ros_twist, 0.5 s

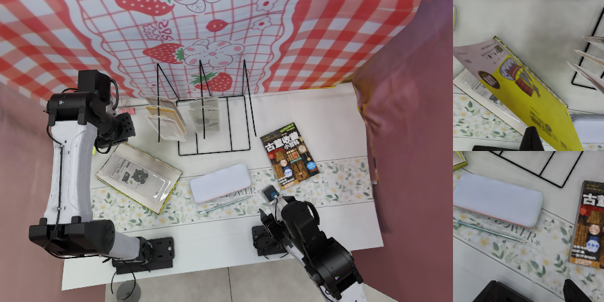R 96 -179 171, 51 28 -81, 47 -88 0, 59. L 334 207 201, 4 0 -100, 20 -98 1, 0. Camera 101 -53 910, 22 -3 -98, -12 -99 0

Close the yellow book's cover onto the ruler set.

right_twist: {linear: {x: 0.000, y: 0.000, z: 0.001}, angular: {x: 0.01, y: 0.00, z: 0.00}}
right_gripper: {position: 0.059}
left_twist: {linear: {x: 0.010, y: -0.008, z: -0.066}, angular: {x: -0.01, y: 0.03, z: 0.00}}
left_gripper: {position: 0.000}
